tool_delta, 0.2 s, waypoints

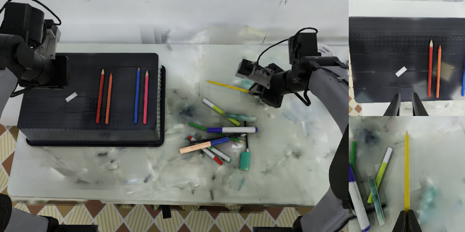R 215 793 386, -48 85 22, 34 -6 94, 6. L -276 658 355, 5 95 31, 100 -5 -1, 18. Camera 877, -1 93 37, 100 1 0

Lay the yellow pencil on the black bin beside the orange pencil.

R587485480491486534494 L477450437496507518501
